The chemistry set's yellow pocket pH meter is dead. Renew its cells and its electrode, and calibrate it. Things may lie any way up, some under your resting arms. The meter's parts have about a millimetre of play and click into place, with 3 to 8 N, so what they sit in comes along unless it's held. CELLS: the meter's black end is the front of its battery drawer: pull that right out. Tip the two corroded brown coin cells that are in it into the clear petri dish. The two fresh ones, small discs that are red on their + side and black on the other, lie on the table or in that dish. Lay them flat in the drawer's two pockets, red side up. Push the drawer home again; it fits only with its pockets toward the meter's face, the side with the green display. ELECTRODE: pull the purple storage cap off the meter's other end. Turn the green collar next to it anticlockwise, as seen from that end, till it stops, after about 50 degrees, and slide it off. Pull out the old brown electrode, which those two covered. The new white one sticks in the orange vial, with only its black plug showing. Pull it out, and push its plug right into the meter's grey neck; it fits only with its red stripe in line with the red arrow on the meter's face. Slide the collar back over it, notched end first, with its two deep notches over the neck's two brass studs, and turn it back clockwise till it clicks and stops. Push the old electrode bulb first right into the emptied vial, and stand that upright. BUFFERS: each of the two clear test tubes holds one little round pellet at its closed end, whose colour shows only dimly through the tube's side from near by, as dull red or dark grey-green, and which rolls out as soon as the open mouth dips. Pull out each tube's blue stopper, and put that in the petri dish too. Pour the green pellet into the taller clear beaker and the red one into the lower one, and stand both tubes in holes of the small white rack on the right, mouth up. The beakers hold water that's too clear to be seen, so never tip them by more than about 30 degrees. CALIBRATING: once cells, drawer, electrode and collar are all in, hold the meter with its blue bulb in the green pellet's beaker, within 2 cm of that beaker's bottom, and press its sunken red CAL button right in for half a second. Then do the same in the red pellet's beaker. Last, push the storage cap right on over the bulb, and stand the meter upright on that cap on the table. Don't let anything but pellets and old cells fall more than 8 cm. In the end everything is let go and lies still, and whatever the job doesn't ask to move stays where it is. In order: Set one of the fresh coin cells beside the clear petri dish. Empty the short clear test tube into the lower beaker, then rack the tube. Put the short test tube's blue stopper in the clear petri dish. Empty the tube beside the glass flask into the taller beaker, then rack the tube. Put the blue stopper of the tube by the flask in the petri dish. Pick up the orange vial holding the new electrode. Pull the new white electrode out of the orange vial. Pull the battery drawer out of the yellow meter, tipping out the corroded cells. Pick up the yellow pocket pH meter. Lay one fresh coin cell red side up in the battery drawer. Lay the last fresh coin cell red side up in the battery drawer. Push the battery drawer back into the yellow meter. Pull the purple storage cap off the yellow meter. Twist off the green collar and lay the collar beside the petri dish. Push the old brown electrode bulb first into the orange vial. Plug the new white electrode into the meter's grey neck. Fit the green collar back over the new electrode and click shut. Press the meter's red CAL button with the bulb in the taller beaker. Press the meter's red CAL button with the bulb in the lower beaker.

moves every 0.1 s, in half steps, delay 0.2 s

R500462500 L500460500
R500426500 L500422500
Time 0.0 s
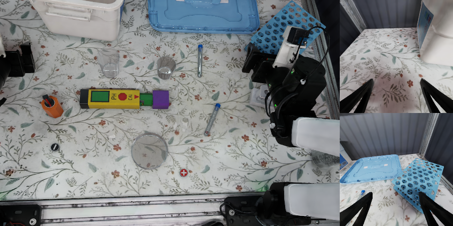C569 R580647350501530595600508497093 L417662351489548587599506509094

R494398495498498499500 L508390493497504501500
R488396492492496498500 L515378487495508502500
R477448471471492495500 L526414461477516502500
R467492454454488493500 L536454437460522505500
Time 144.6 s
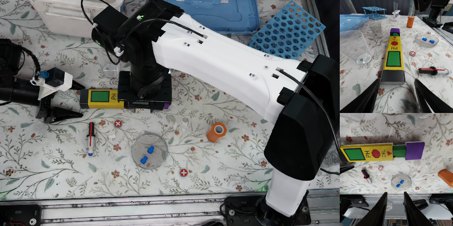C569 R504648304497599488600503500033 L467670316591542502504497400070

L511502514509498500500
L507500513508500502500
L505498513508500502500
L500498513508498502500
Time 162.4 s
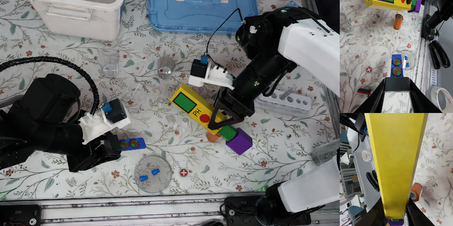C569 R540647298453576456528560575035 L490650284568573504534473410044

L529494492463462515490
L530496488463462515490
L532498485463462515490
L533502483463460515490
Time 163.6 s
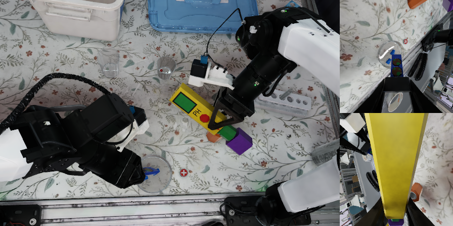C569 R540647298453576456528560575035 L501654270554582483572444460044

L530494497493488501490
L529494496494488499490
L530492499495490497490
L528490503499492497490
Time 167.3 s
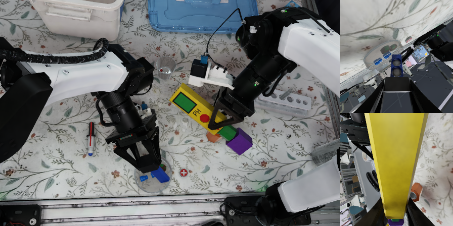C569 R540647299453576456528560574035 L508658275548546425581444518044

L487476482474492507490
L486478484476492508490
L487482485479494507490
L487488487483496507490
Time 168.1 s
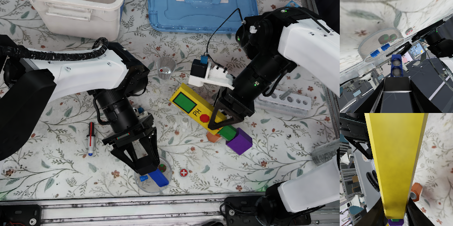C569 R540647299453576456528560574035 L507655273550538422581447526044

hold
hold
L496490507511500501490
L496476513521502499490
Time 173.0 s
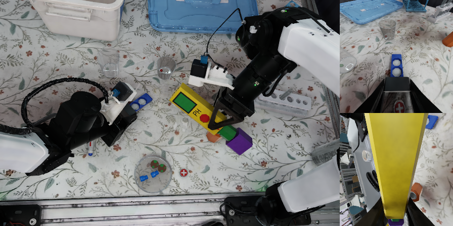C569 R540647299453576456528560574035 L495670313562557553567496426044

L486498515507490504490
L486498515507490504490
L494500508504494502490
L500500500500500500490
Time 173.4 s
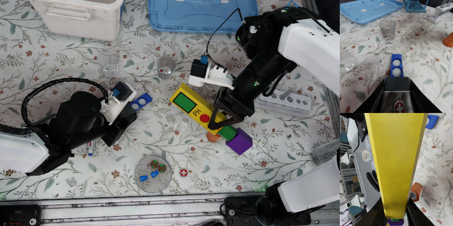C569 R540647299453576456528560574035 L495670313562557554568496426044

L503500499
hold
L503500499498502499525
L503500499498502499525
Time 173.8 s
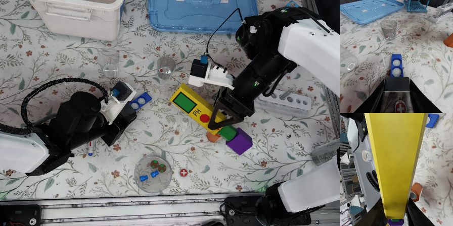C569 R540647299453576456528560574035 L495670313561557555568497427044

L503500499498502499522
L506488505
L506488505
L504488504
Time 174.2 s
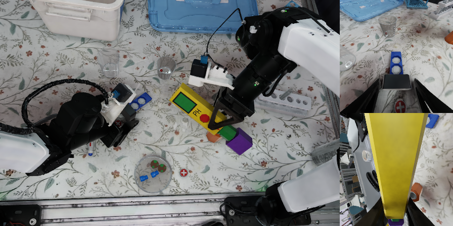C569 R540647299453576456528560574035 L494672312561559553568497426067

R509490522503510508490 L496468498
R519482547507522517490 L489448490
R525472566510530525490 L493434479501506503500
R519468570512530530490 L504422473501516507500
R504474547510518525490 L516430468498526517500
R491482522506506519490 L527434464495534524500
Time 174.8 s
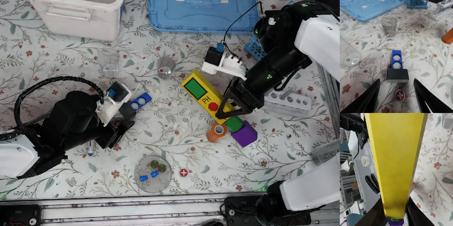C569 R546645306444575465535560572035 L491667310559562552568497427067

R485488508505500513490 L533440456492538530500
R484490505504498511490 L533446447491540531500
R487492505504498509490 L529452441490540533500
R487492505504498509490 L528456438489538535500
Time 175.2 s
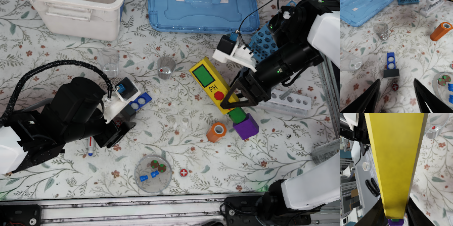C569 R547643310438573471537560571035 L494658306557571542559501419067

R489494504503498508490 L532458440488536534500
R492496503 L534466441488534534500
R495498502 L534488441488532538500
L532502440487530540500
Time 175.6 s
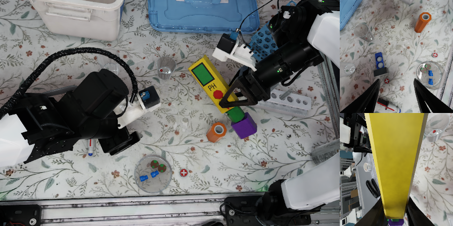C569 R546642310436571471535561572035 L500652298549583526543503410067

L533514447488526537483
L529520456490520529483
L524520465494514521491
L523510476497512514500
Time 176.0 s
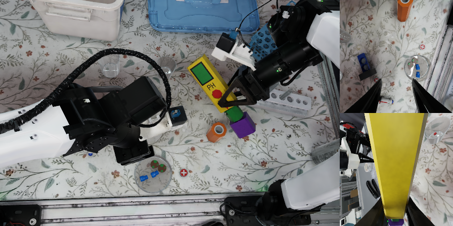C569 R545642310435570471533561572035 L505655289534594511529501404055

L522504487501508507500
L522502495502506501500
L521502497504504497500
L523502498504504496500
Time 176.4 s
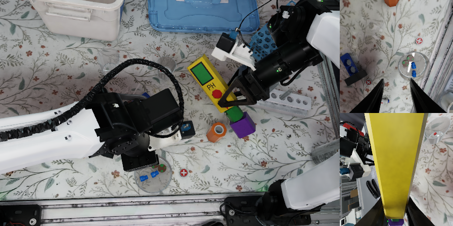C569 R545642310435570471533561572035 L506660285524597505524499403051

L526502497504504496500
L527504500504504496500
L527506500505504494500
L529500501506504492500
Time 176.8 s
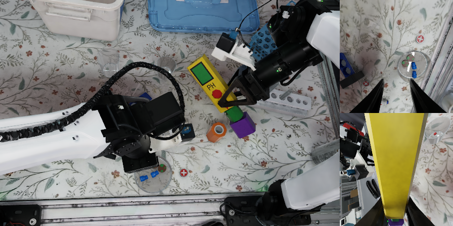C569 R545642310435570471533561572035 L506662284521598503523498403051

L528492503507504490500
L526492502506504492500
L523492503506504492500
L521492502506504492500
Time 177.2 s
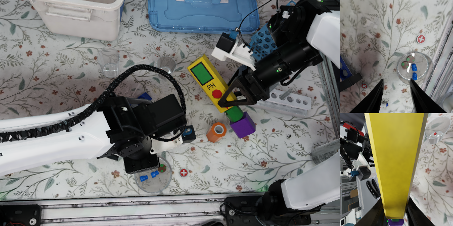C569 R545642310435570471533561572035 L507664284520598503523498403051

L523492503506502492500
L520492501505502494500
L514494503503502495500
L510494503
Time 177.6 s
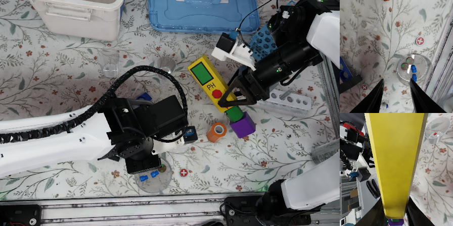C569 R545642310435570471533561572035 L508664284522598504522499402051

L505494503
L504496502
L504496502
L502496501
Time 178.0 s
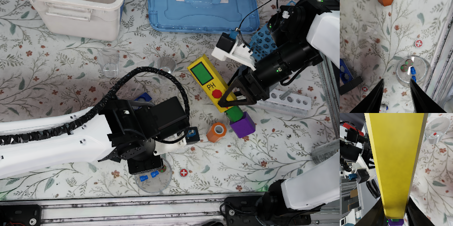C569 R545642310435570471533561572035 L509663284523597505522500402051

L502496501
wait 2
L501514503500500500472
L501530503502498501472
L499542502502498501486
L494550499
L489546495
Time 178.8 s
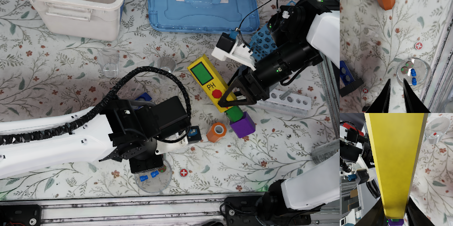C569 R545642310435570471533561572035 L511664285525597506522500402023

L491538496
L490526502
L486522506
L480520517
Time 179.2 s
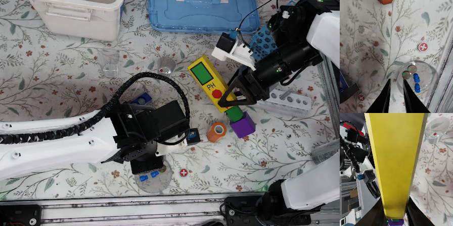C569 R545642310435570471533561572035 L511668285525597506522501402023

L477520524
L473520536497500505500
L476518544
L479516543497502505500
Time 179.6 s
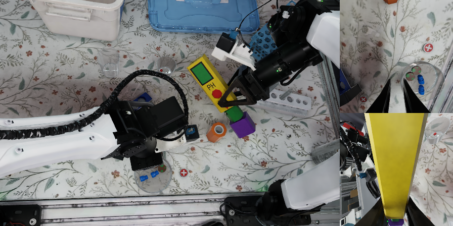C569 R545642310435570471533561572035 L510669288525597507523501403023

L479518539497504505500
L479516528496504507500
L480516513496504507500
L480518508496504507500
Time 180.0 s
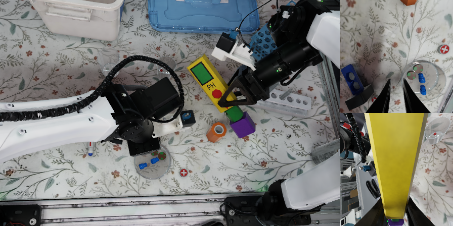C569 R545642310435570471533561572035 L509669295526596508524502403023

L479518507496504507500
L477516511495502506500
L478516513495502506500
L479516510494502508500
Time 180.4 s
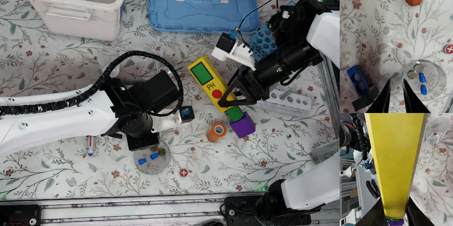C569 R545642310435570471533561572035 L508669298526596508522502403023

L481518506494502508500
L482516500494502508500
L481516497494502508500
L480516495494502508500
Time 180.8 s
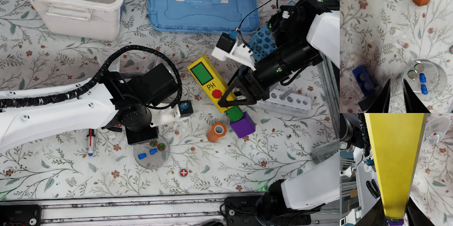C569 R545642310435570471533561572035 L508669301526596508523502403023

L481516493495500506500
L483516494495500506500
L481516493495500506500
L484516492495500506500
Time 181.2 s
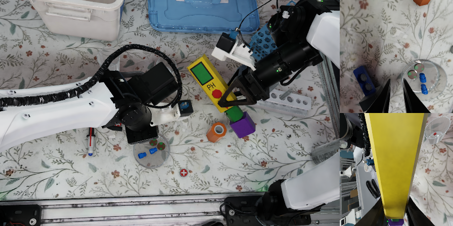C569 R545642310435570471533561572035 L508669301526596508522502402023

L484516492495500506500
L486514493495500506500
L492506494
hold
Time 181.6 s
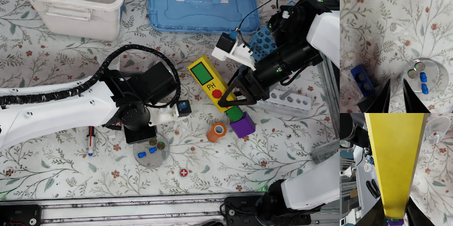C569 R545642310435570471533561572035 L507670301525597507522501402023

L501496498
L503496499
L504496500
L504494500
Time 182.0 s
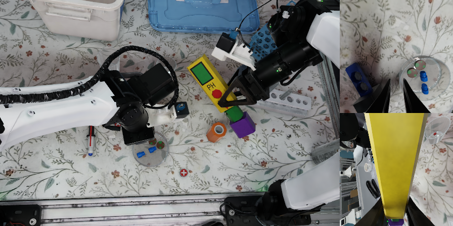C569 R545642310435570471533561572035 L505672300522597505522500403023

L504494500
L504494500
L504494500
L504494500
L504494502
L504494502
L504494502
L504496502
L504496502
L504496502
L504474496
L505452489
L479440498499486502521
L454434506497472505521
L433448514496460507512
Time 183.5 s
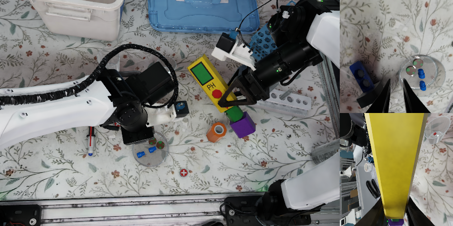C569 R546642310435570471533561572035 L505668300523597506522501403028

L420466521496452509500
L432486515495462511500
L434508507494464513500
L442518505494466513500
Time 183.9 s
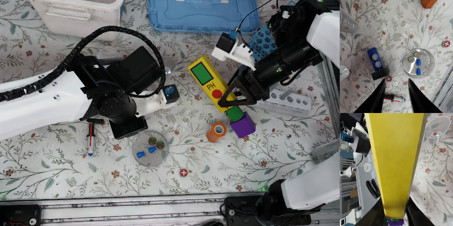C569 R546642310435570471533561572035 L498659302524597510537500407044

L442520505496466512500
L454512508498472508500
L471514508501480507500
L484518510502488505500
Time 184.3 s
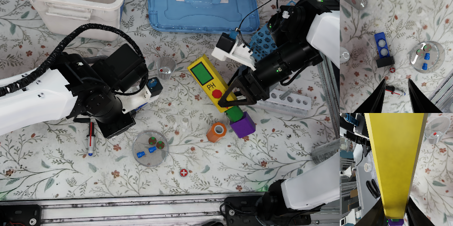C569 R546642310435570471533561572035 L490660302520598510551498414044

L493524510502492505500
L495526511502494505500
L496528512502494505500
L496532509499496506500
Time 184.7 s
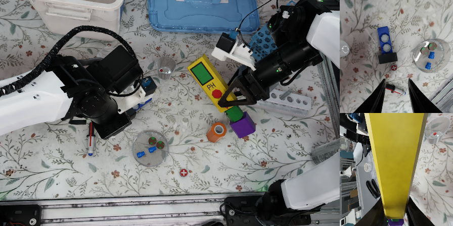C569 R546642310435570471533561572035 L489661303519598510554498416044

L495534506498496508500
L495530506498496508500
L493526505498496508500
L491522504498496508500
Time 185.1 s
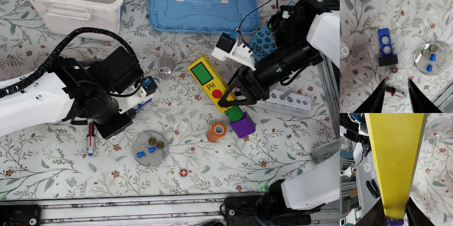C569 R546642310435570471533561572035 L489663303520597511554499416044

L491522504498496508500
L491522504498496508500
L492520503499496506500
L494512504
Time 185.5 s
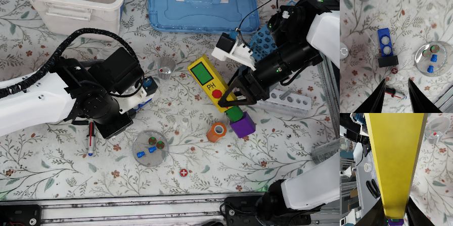C569 R546642310435570471533561572035 L489664303519598511555499416044

L496504503
hold
hold
hold
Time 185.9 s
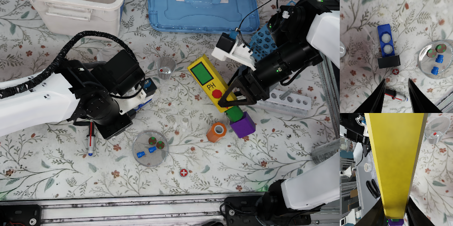C569 R546642310435570471533561572035 L488666304517598511556500417044

hold
L496512503
L496522504499498502500
L496528504
L498520504
L503514504
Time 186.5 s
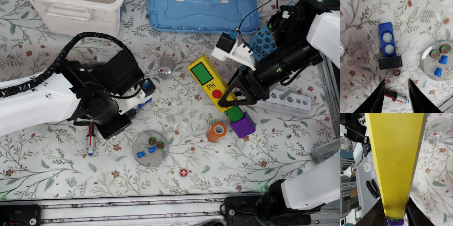C569 R546642310435570471533561572035 L488668304516598511557500418044

L504512504
L505516503
L504516500
L504514500
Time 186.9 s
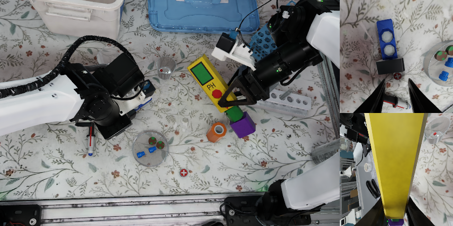C569 R546642310435570471533561572035 L488670305516598511557500418044

L504512500
L504508500
L503506499
hold
